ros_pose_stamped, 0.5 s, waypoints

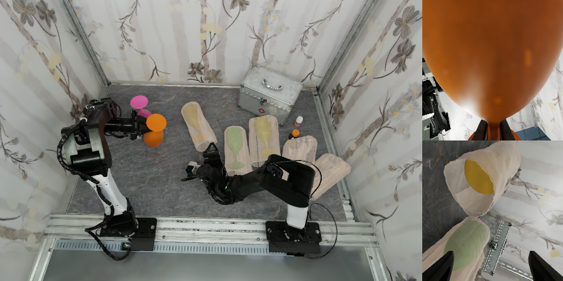R 283 -8 104, 97 2 -25, 23 29 93, 78. L 350 232 174, 19 -93 -31, 97 13 20, 14. Camera -190 9 951, 53 0 -85, 2 -100 1
right_pose: {position: {x: 0.2828, y: -0.0084, z: 0.1042}, orientation: {x: 0.463, y: 0.640, z: 0.372, w: 0.488}}
right_gripper: {position: 0.0776}
left_pose: {position: {x: 0.3502, y: 0.2322, z: 0.1738}, orientation: {x: 0.575, y: 0.571, z: -0.320, w: 0.490}}
left_gripper: {position: 0.0141}

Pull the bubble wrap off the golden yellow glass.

right_pose: {position: {x: 0.3076, y: 0.0252, z: 0.0874}, orientation: {x: 0.430, y: 0.670, z: 0.409, w: 0.446}}
right_gripper: {position: 0.0770}
left_pose: {position: {x: 0.3645, y: 0.2423, z: 0.1741}, orientation: {x: 0.472, y: 0.598, z: -0.387, w: 0.520}}
left_gripper: {position: 0.0000}
